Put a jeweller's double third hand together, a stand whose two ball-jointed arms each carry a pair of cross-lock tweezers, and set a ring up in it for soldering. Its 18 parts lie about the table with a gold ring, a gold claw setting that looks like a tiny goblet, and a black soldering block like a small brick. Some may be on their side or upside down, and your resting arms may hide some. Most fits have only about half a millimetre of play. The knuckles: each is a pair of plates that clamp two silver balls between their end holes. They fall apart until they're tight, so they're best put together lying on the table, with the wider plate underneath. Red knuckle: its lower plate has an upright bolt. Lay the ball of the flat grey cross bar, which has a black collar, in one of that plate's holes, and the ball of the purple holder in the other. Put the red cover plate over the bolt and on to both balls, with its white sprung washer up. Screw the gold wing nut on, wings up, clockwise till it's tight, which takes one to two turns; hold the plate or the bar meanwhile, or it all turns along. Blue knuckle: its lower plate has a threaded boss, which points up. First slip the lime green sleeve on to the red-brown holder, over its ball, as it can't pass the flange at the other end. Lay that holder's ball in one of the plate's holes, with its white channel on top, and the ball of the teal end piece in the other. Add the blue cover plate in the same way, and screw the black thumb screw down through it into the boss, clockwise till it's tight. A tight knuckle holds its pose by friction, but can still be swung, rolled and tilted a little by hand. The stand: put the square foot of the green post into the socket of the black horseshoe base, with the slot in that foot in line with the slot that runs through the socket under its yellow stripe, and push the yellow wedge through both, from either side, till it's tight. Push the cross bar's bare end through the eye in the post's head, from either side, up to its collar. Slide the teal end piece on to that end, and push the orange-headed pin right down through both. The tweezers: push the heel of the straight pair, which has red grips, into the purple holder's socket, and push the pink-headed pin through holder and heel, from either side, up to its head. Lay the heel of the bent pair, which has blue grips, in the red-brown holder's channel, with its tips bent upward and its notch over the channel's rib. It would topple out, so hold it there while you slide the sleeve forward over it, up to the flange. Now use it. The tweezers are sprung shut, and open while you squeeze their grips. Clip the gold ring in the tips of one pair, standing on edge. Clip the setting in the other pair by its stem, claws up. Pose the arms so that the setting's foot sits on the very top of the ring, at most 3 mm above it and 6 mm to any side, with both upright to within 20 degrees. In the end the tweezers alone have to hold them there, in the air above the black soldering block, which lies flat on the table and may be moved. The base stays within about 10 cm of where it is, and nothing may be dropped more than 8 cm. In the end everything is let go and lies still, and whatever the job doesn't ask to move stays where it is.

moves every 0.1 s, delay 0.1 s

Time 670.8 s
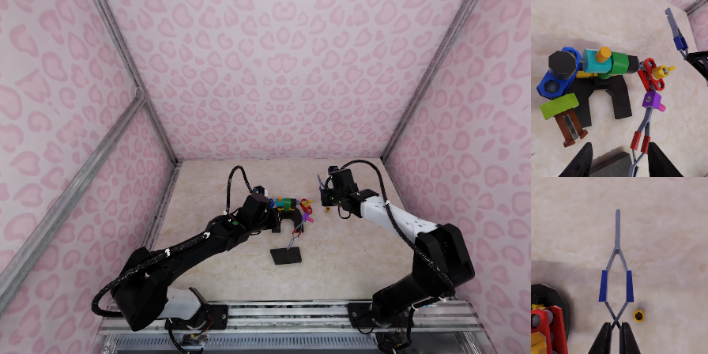C549 R560682386489575566599505511011 L508677360552565555583446486047

R478476468500503503491 L489504502486498486500
R479479466500503503491 L489506502485498486500
R479479466500503503491 L489508502485498487500
R480480465500503503491 L489510503485498487500
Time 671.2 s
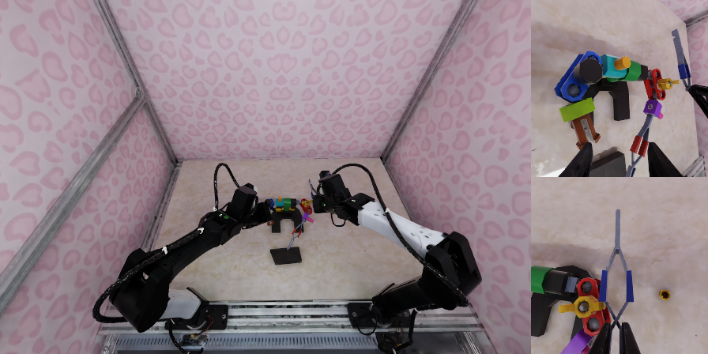C549 R550679376485576564599507514011 L502677364557564551575434498047

R482482464500503503491 L489514503485498487500
R483483465500503503491 L490518502484498487500
R484483464501503503491 L491525503485498487500
R485485464501503503491 L493528505486498487500
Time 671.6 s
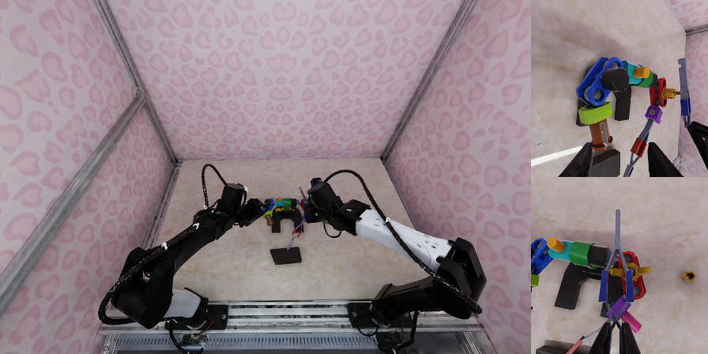C549 R540676365481576562598510518011 L496681367561564547567427512047

R486486464501503503491 L494530506488499487500
R487489464501503503491 L499520504492500490500
R488490464502503503491 L503508501497501492500
R489491464502503503491 L507499500500502494500
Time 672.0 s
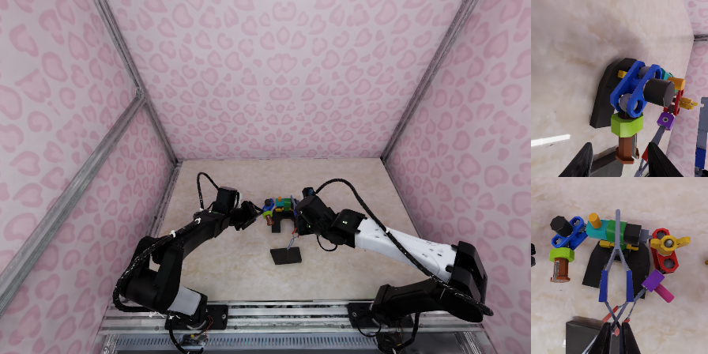C549 R531675353476576561597512522011 L492689368565564541560424524047

R489494465502503503491 L506498501500502496500
R490498465502503503491 L505499500500502497500
R490500467502503503491 L504500500
R488505472502503503491 L503501500
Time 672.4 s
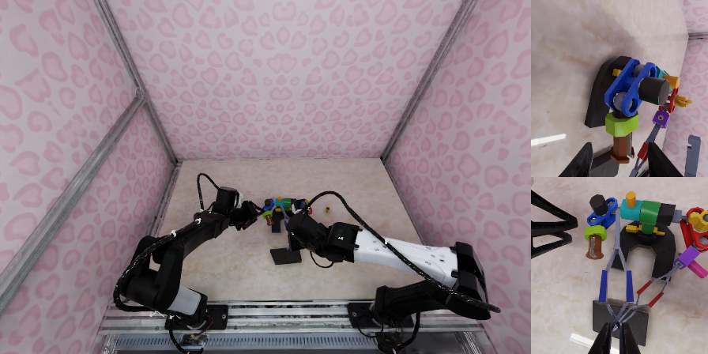C549 R522674340471575560595515527011 L493689368567561541558422523047

R488508479503503502491 L502503500
R488511486503504502491 L501503500
R489511490503504502491 L500502500
R494505495503504502491
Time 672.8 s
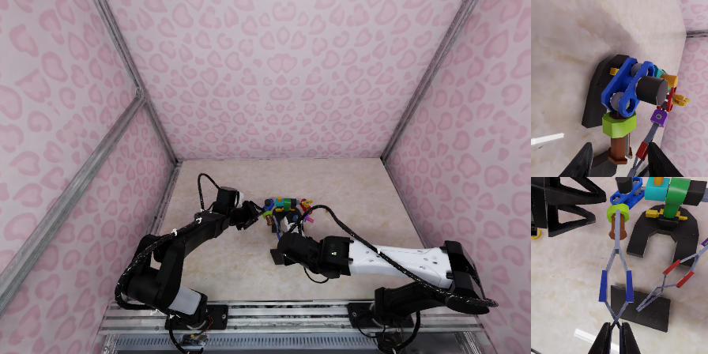C549 R516678332468574559594517530011 L494689368569561540557421523047

R496504500503505502491
R499505504503505502491
R499508505502504501491
R500508504502503500491
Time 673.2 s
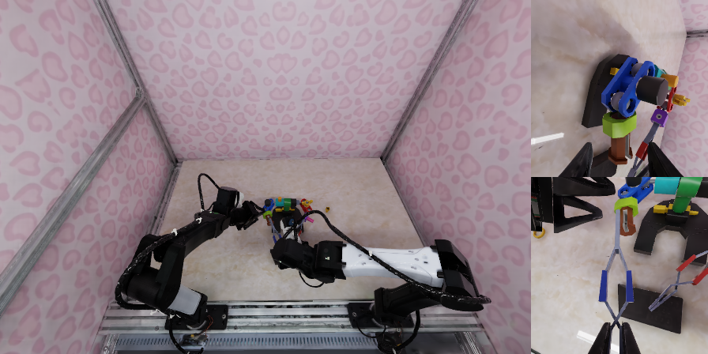C549 R513680331467573560594518530011 L494689368569561540557421523047

R500506504502503501491
R500506504502503501491
R501507503502503500491
R501506503502503500491
